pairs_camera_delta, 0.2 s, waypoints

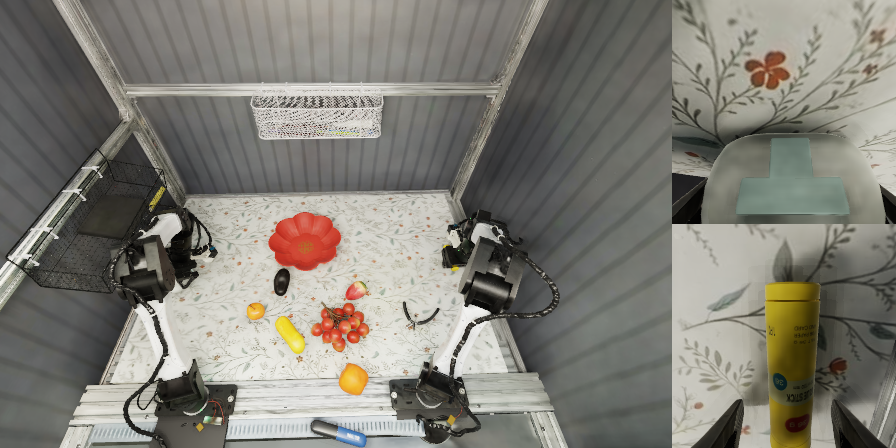R 408 140 1009, -1 49 87, 100 -6 5, 62. L -525 171 977, -33 77 54, 62 61 -49, 96. Camera 893, -1 -63 -78

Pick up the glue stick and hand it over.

R: grip=-40 | L: grip=-40
